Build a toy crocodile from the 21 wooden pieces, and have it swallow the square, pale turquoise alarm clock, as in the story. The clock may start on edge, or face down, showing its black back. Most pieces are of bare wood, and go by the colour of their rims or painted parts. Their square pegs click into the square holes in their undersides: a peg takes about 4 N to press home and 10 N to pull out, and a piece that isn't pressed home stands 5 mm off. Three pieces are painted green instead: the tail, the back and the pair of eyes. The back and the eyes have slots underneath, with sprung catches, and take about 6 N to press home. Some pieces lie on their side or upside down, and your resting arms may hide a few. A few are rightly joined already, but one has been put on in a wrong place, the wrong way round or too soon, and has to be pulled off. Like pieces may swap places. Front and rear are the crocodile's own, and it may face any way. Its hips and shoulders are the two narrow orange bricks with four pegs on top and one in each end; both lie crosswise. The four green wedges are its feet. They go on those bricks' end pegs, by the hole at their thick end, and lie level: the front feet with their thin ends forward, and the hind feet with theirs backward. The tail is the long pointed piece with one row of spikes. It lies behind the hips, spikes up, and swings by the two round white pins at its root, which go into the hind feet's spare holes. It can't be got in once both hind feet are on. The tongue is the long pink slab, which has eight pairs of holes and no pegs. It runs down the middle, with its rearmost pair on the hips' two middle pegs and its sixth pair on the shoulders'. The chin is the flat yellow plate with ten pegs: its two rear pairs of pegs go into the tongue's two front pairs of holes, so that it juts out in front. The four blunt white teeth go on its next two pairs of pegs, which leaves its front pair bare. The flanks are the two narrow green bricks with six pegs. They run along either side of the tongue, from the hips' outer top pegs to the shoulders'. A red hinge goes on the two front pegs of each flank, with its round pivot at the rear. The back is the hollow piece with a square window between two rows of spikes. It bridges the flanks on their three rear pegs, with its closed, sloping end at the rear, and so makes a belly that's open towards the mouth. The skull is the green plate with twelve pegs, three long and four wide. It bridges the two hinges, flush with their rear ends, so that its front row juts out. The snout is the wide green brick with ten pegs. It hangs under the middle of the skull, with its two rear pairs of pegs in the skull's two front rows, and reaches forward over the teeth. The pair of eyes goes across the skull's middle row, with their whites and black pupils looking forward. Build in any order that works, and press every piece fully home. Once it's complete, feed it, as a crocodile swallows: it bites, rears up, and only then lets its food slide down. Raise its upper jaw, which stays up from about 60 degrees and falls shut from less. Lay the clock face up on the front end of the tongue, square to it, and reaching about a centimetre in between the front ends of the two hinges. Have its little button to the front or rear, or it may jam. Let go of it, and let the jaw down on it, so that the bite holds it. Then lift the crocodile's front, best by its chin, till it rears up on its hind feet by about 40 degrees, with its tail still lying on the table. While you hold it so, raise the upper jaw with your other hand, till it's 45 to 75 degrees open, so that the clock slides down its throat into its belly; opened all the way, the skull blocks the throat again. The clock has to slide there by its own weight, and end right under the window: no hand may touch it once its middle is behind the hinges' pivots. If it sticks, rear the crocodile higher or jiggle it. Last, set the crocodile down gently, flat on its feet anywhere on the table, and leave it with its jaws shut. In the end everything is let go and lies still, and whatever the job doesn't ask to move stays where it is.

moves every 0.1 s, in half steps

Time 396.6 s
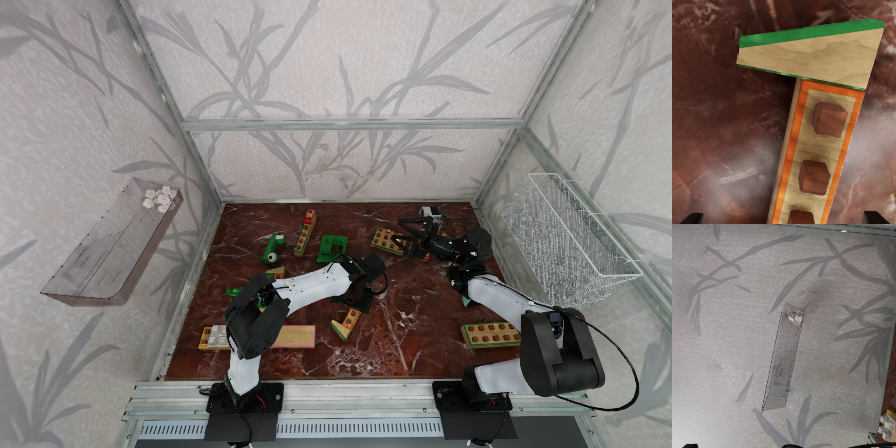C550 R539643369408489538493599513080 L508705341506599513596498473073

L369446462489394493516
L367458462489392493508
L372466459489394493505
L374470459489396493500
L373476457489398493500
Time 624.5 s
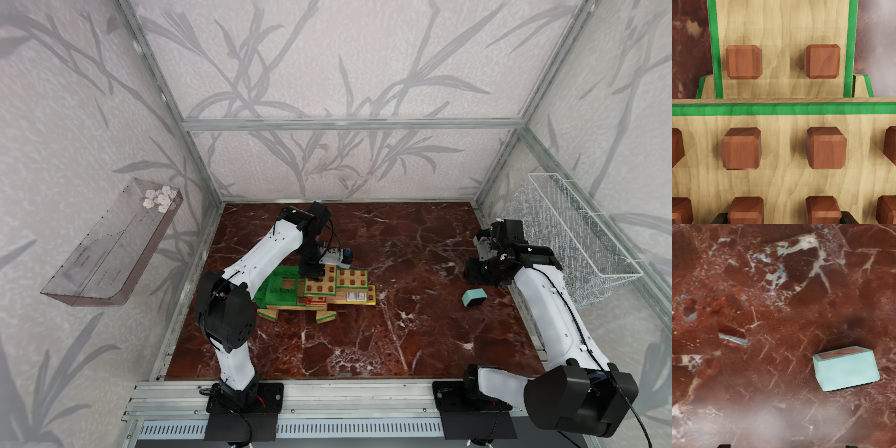C550 R597673350503593537600500492050 L485683355516599499496500400045

L502516499
L502524499
L501530496
L499530494
L498532491
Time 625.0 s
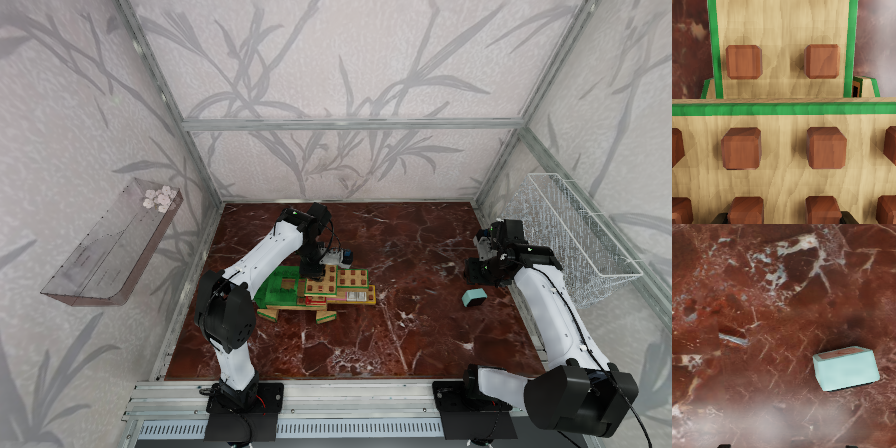C550 R597673350503593537600500492050 L486684355517599501496501400045

L498532491
L498530491494502501490
L498530491493502502490
L500530492493502502490
L500530492493502502490
L498530491493502502490
L498530491493502502490
L498530491493502502490
L498530491493502502490
L498530491493502502490
L498530491493502502490
L498530491493502502490
L498530493493502502490
L498524493493502502490
L498520493493502502490
L499508494496502501490
L499496496
L499484496498500501490
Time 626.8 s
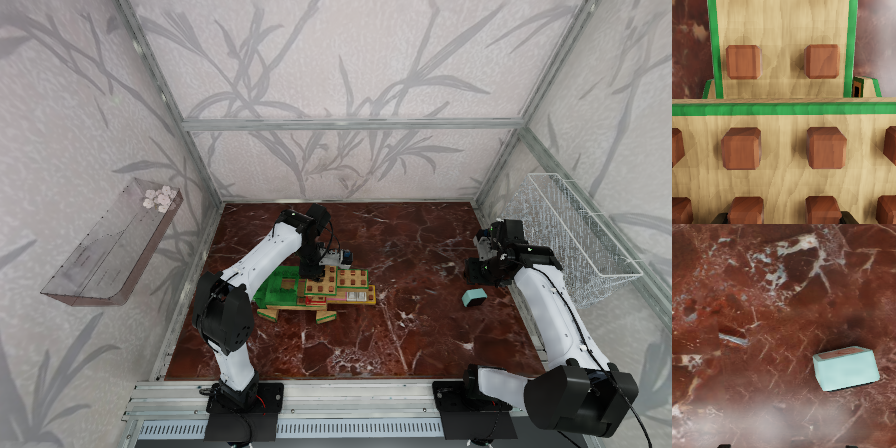C550 R597673350503593537600500492050 L485684355518598502496502400045

L501474496
L500470498
L500470500502500499490
L499480498
L497488495
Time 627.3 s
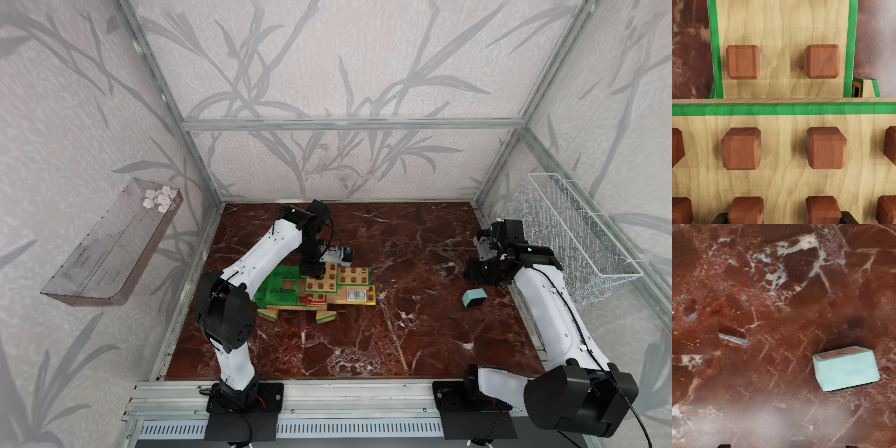C550 R597673350503593537600500492050 L486681356518598502496503400045

L498494493498500500490
L498500493496500501490
L500502492
L500504492
L499500494
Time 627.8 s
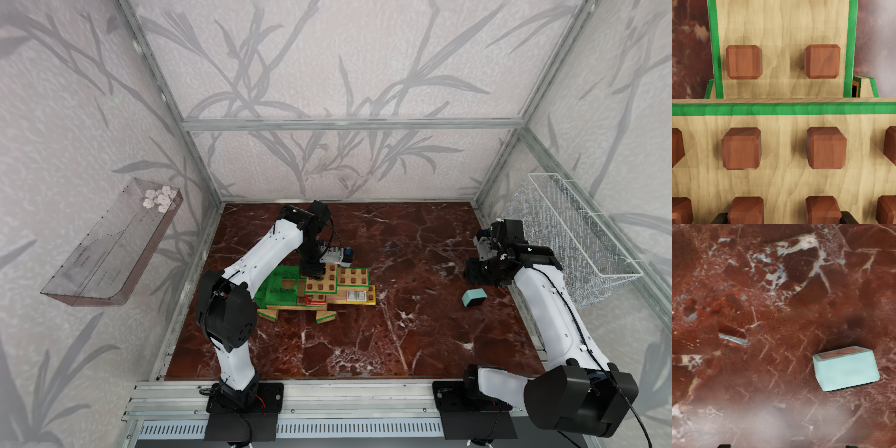C550 R597673350503593537600500492050 L486682356517599501496501400045

L498498493
L498498491
L498498491
L498498491
L498498491
L499498494
L499498494
L499496498
L500494498
L500494498
L502494499
L500494500
L500494500
L502494500
L502494499
L502496499
hold
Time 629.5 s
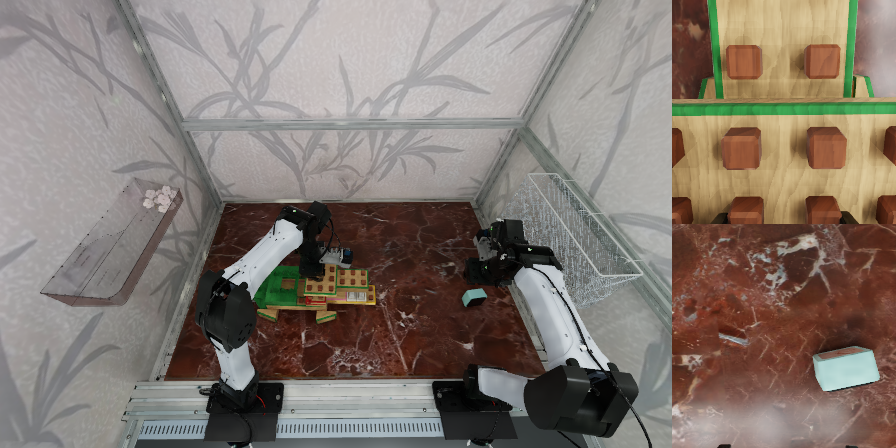C550 R597673350503593537600500492050 L485683355517599500496500400045

L499498498
L499502498
L499504498
L500506498
L500504500
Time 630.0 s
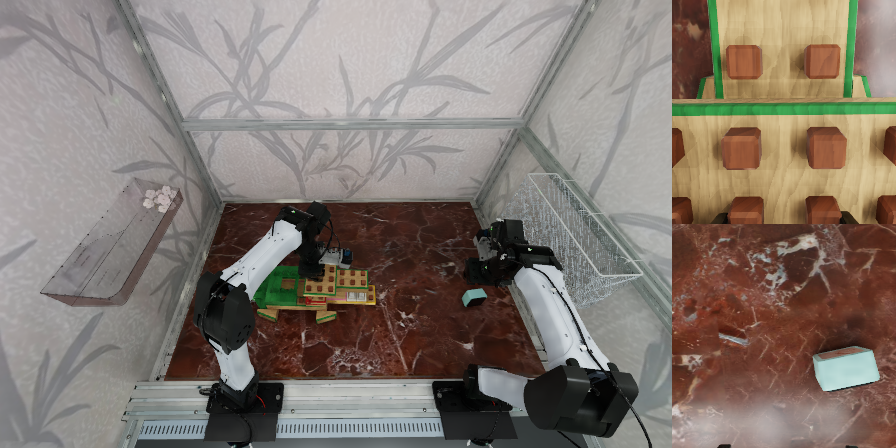C550 R597673350503593537600500492050 L485682354517599500496500400045

hold
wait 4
L500504500
L500504502
L501504504498498500490
L501502504
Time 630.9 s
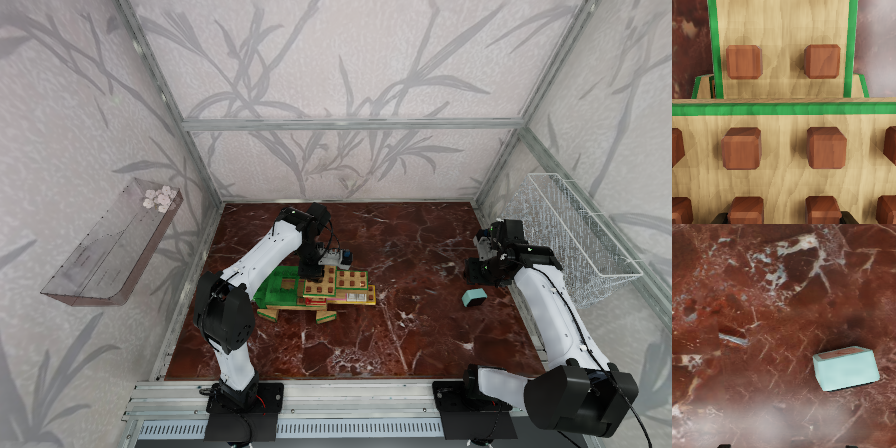C550 R597673350503593537600500492050 L485683354517599499496499400045

L503502505
L503502505
L503502505
L503502505
L503502505
L503502505
L503502505
L501502504
L501504502
hold
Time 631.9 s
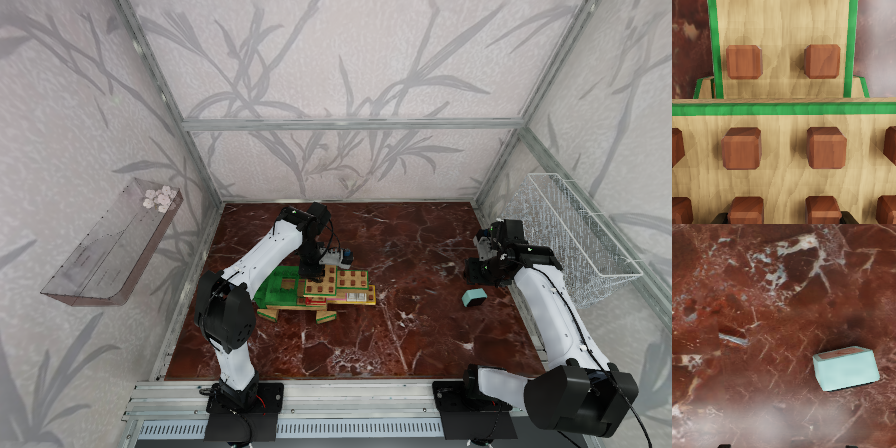C550 R597673350503593537600500492050 L485683354517599499496499400045

hold
hold
hold
L500500502
hold
L499500504
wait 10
L500502500502502500490
L500504500
L500510500
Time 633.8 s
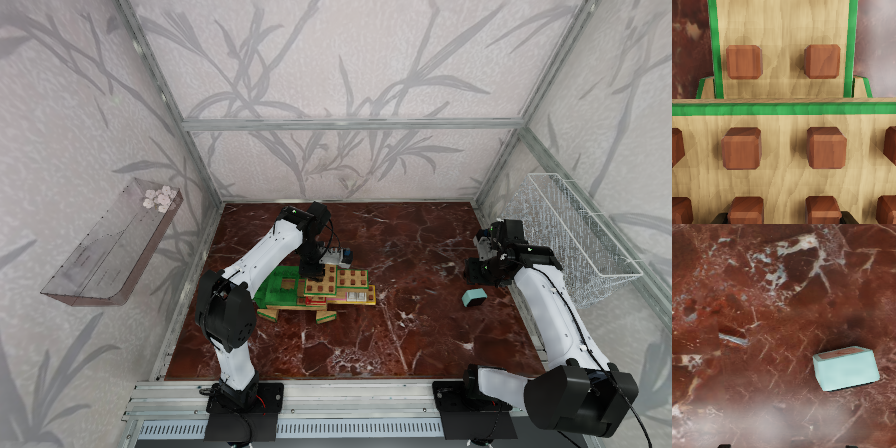C550 R597673350503593537600500492050 L485683355517598499497500400045

L500514500
L499522498
L497528495
L496530493
L496530491
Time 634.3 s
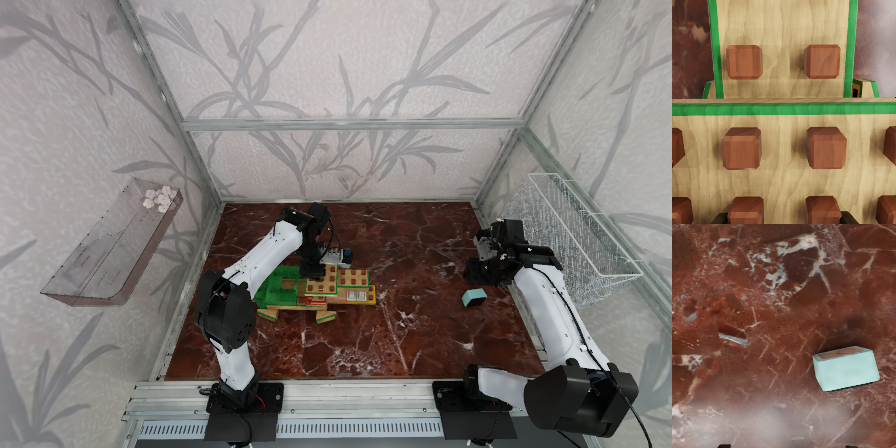C550 R597673350503593537600500492050 L486684356518598501497501400045

L494530490
L494530490
L494530490495502505490
L494530490495502505490
L492528490495502505490
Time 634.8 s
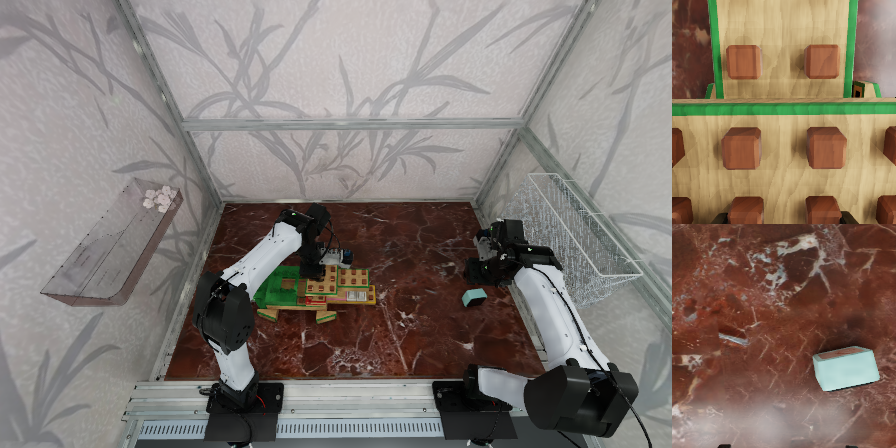C550 R597673350503593537600500492050 L486684356519598502497503400045

L492528490495502505490
L494528490495502505490
L494528490494500507490
L494528490494500507490
L494528490494500507490
L494528490494500507490
L494528490494500507490
L494528490494500507490
L494522492495500505490
L494518492495500505490
L496504493
L497492495497500503490
L497482495
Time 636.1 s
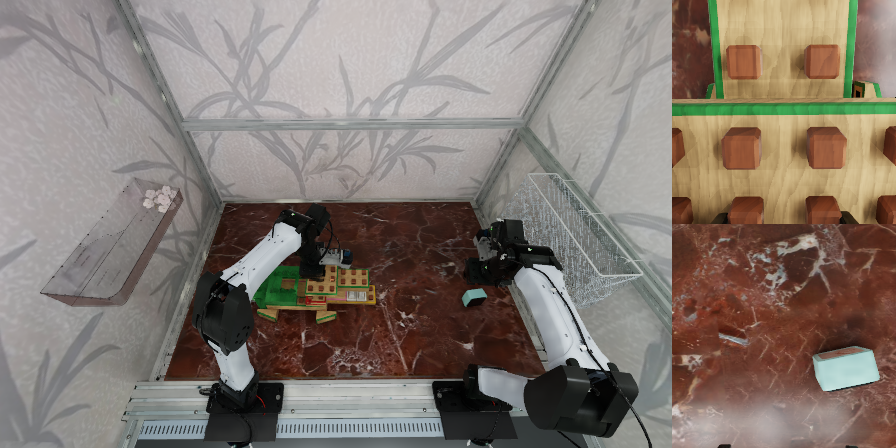C550 R597673350503593537600500492050 L486684356519598502496503400045

L500470498500500500490
L500468500
L500470500
L499482498
L499490496
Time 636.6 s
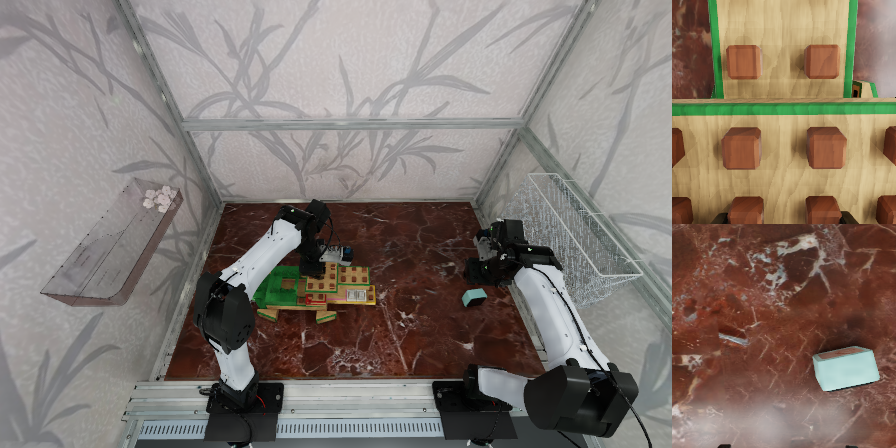C550 R597673350503593537600500492050 L486681356519598502496503400045

L498498493498500501490
L496502493495500503490
L496504493495500505490
L496506493495500505490
L496502493
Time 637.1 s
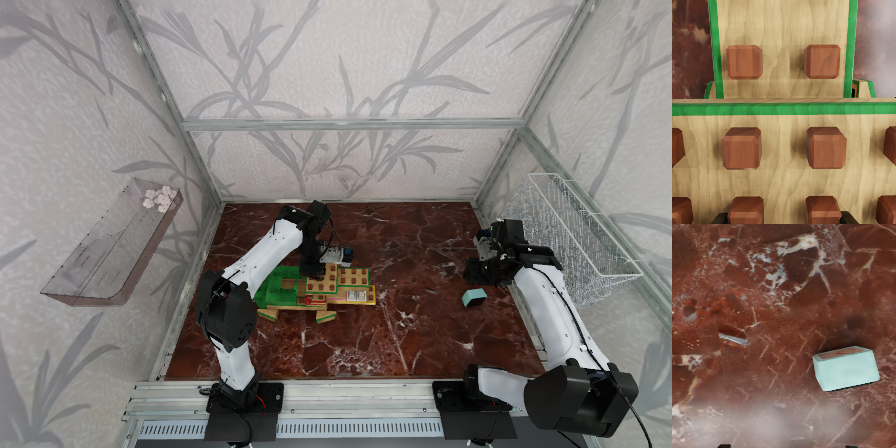C550 R597673350503593537600500492050 L486682356518598500496501400045

L497496495
L497494495
L497494495
L497494495
L497494495
L497494495
L499494498
L498494500
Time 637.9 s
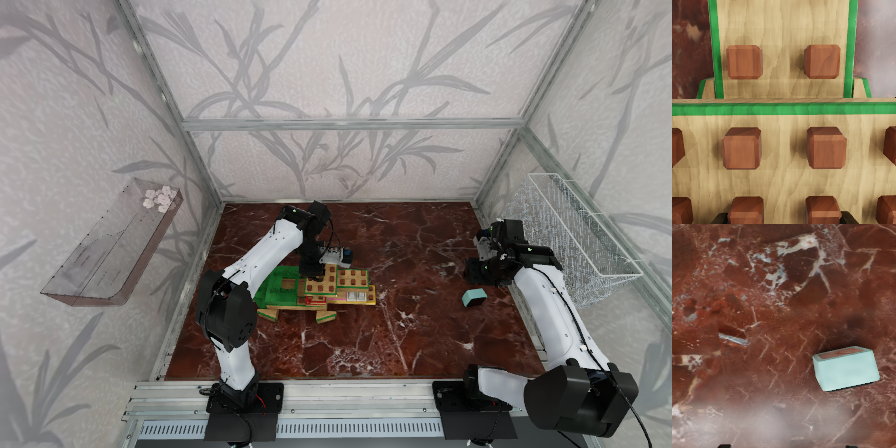C550 R597673350503593537600500492050 L485683355517598498496499400045

L500494502
L500494502
L500496502
L500496502
hold
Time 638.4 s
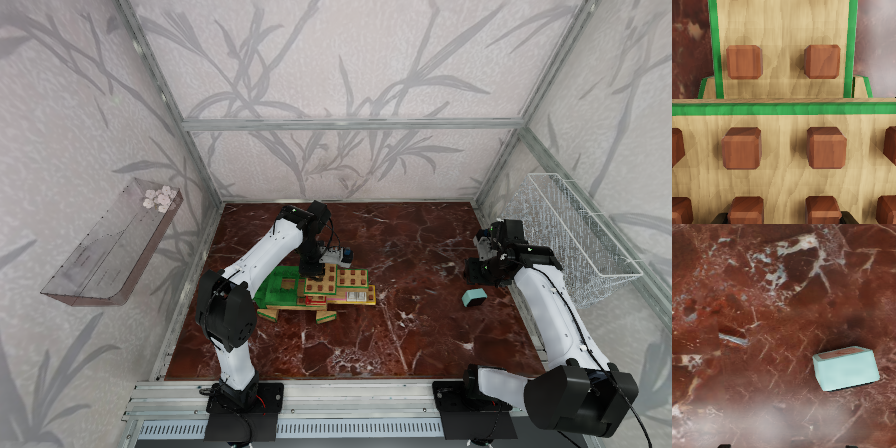C550 R597673350503593537600500492050 L485682355517599499496499400045

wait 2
L500498500
L500500500
L500502498
L501504496
L499504496
L498504493
L498504493
L498504493
L498504493
L498504493
L499504496
hold
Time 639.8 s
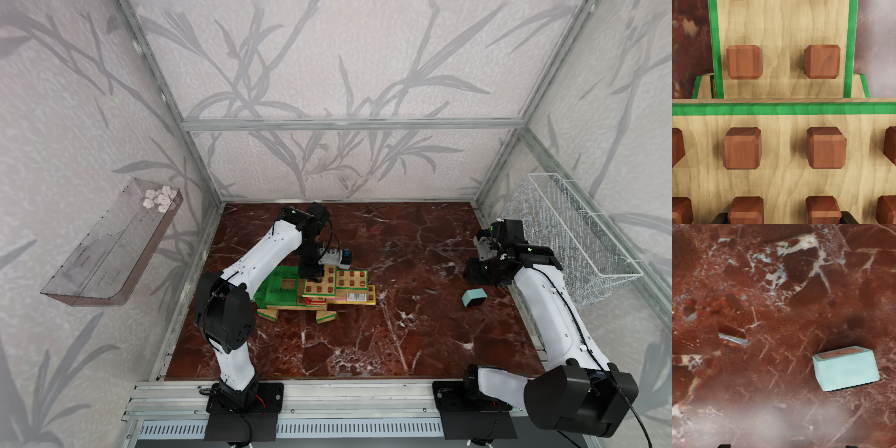C550 R597673350503593537600500492050 L485683354517599499496499400045

hold
hold
hold
hold
hold
L502500500
L502500500500502498490
L503500503
L503500503
L503500503
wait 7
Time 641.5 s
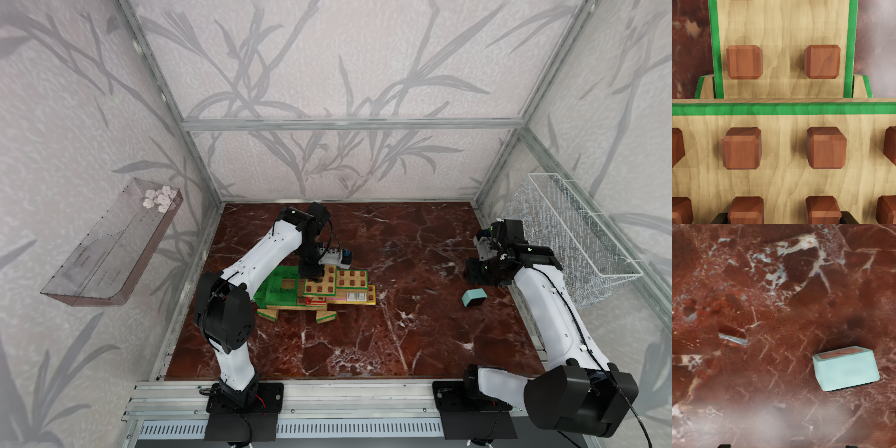C550 R597673350503593537600500492050 L485683354517599499496500400045

L503502503
L503504503
L505510503
L503514503
L503522503
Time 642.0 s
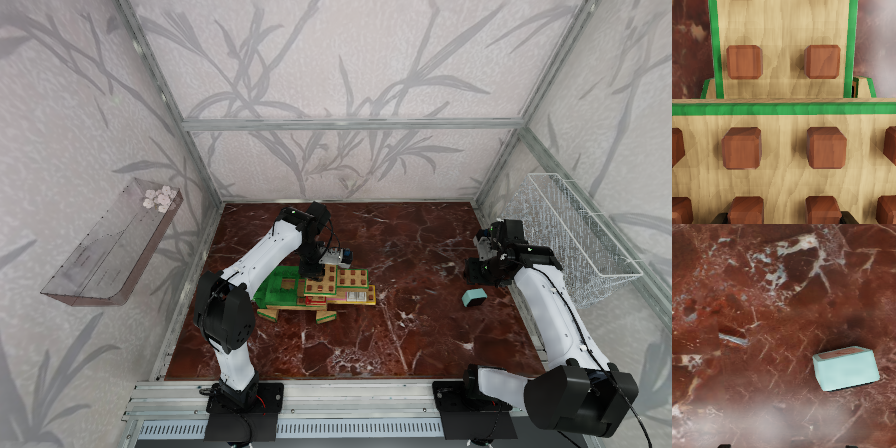C550 R597673350503593537600500492050 L485683355518598500496501400045

L500530498
L499534496
L498530493
L498530493
L498530493493500502490
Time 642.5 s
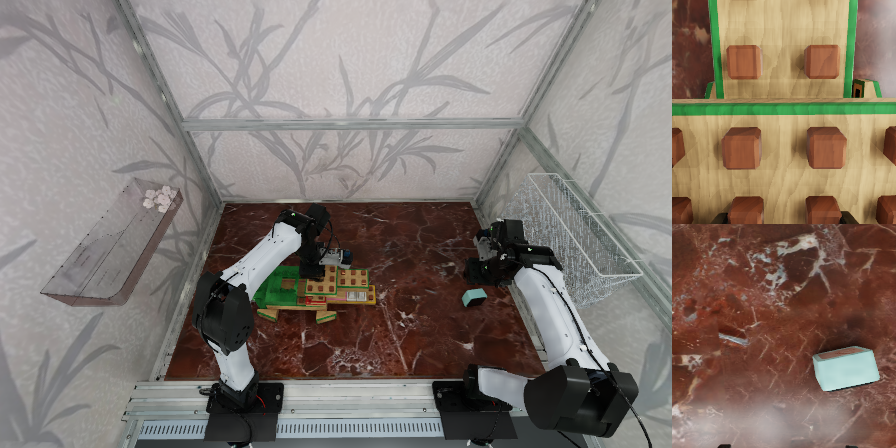C550 R597673350503593537600500492050 L486684355519598502496503400045

L498528493493500502490
L498528493493500502490
L498530493493500502490
L496528491493498504490
L496528493491498504490
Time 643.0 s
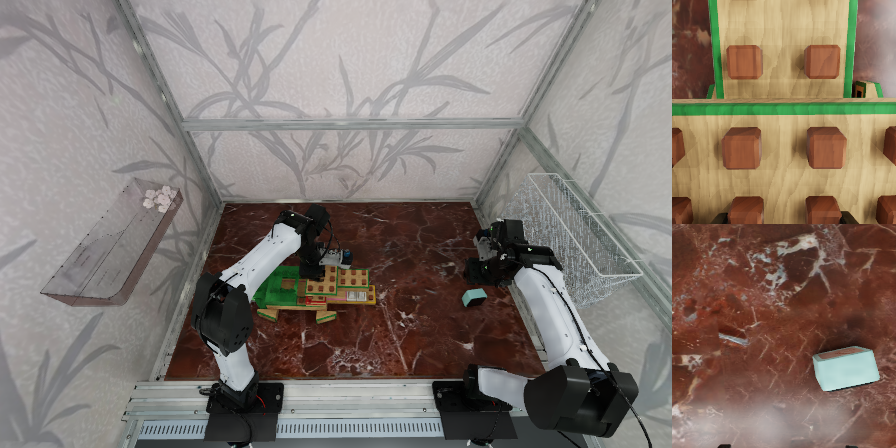C550 R597673350503593537600500492050 L486684356520598503496504400045

L496528493491500504490
L496528493491500504490
L496526493491500504490
L496526493491500504490
L496526491491500504490
L498526491491500504490
L498522493491500504490
L498518493493500504490
L497508495493500502490
L497498495495500503490
L497486497
L499476498498500501490
L500470500
L500464502502500499490
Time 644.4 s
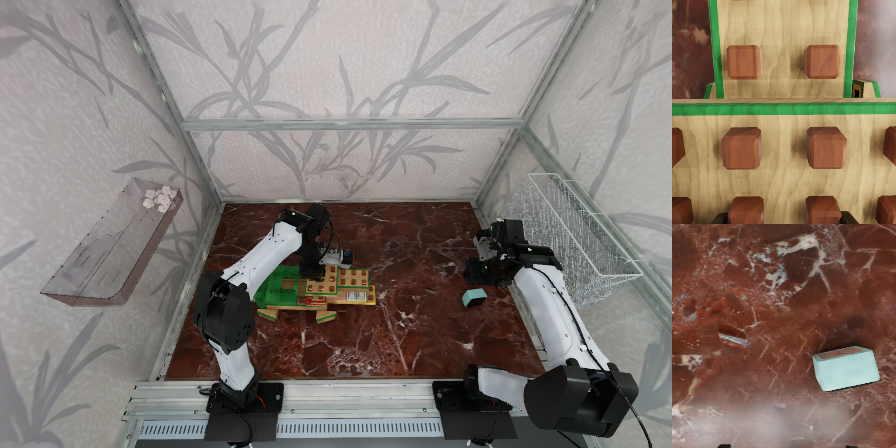C550 R597673350503593537600500492050 L486684355519598501496502400045

L501464502
L501468504505500497490
L500474502
L500478502502500499490
L498484500500498500490
L499488498498498501490
L499490498
